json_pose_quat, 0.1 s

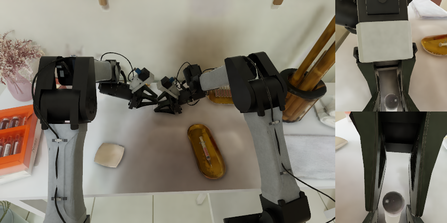R 447 19 16, -4 94 -34, 100 4 0, 36. L 447 25 56, -7 -92 -37, -100 8 0, 29. Camera -45 57 558, 64 -11 -76, -13 -99 4
{"right": {"position": [0.447, 0.019, 0.016], "rotation": [0.413, -0.566, -0.591, -0.399], "gripper": 0.036}, "left": {"position": [0.447, 0.025, 0.056], "rotation": [0.411, 0.563, -0.608, 0.380], "gripper": 0.029}}

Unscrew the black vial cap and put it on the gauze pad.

{"right": {"position": [0.447, 0.018, 0.015], "rotation": [0.414, -0.566, -0.591, -0.398]}, "left": {"position": [0.446, 0.025, 0.053], "rotation": [0.412, 0.563, -0.608, 0.379], "gripper": 0.028}}
